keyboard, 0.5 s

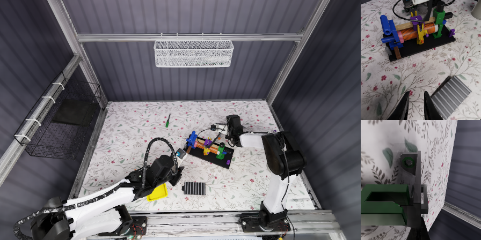R 297 818 614, 18 61 77, 8 -79 61, 4. L -1 738 330, 55 61 57, 71 1 -70, 21. Camera 872, 0 78 63, 100 0 0

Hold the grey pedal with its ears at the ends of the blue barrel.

R> d2 f1 s2 z28 L> a10 f11 w39 k2 q4 j2 z22
